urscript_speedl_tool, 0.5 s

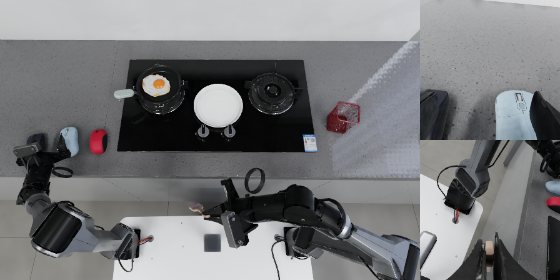R -7 658 59, -84 54 -4, -27 -36 89, 5. L -546 819 310, -21 38 90, 98 6 21, 80. Camera 893, -1 93 36, 100 1 0

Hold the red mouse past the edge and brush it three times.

speedl(in_tool([0.000, 0.000, 0.000, 0.00, 0.00, 0.00]), a=5) # right
rq_move(255) # right
speedl(in_tool([-0.004, 0.126, -0.068, 0.03, 0.07, 0.05]), a=5) # left
rq_move(50) # left
